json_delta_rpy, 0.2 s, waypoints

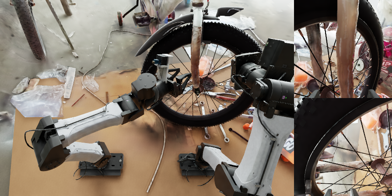R 219 -257 435, 85 -6 -52, -52 -19 -83, 22. L 239 -103 362, 63 -78 4, -73 -56 39, 56. Camera -176 40 843, 54 -2 -84, 0 -100 2

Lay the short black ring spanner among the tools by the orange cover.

{"right": {"position": {"x": -16.4, "y": -27.3, "z": -33.6}, "rotation": {"roll": -2.3, "pitch": 7.1, "yaw": -7.0}, "grip": 0.28}, "left": {"position": {"x": -31.4, "y": 13.3, "z": -35.1}, "rotation": {"roll": 4.8, "pitch": 4.8, "yaw": -4.9}, "grip": 0.60}}
